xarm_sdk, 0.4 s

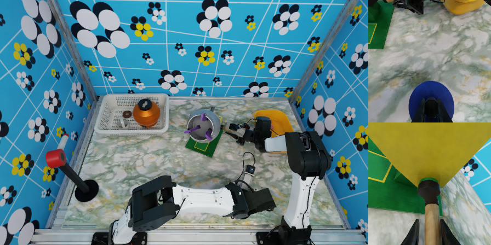R 491 -160 42, 57 71 -41, 80 -37 48, 28. L 175 -149 99, 65 -26 -72, -39 -92 -1, 18. Camera -126 86 876, 62 -2 -78, -1 -100 2
right.set_servo_cartesian([491.2, -159.7, 41.6, 130.8, -50.8, 107.2])
right.set_gripper_position(260)
left.set_servo_cartesian([174.9, -148.6, 98.5, -179.1, -44.3, -23.5])
left.set_gripper_position(162)

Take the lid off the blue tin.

right.set_servo_cartesian([491.4, -159.8, 41.8, 130.8, -50.8, 107.3])
right.set_gripper_position(255)
left.set_servo_cartesian([179.9, -173.2, 135.9, -178.8, -44.3, -25.1])
left.set_gripper_position(0)
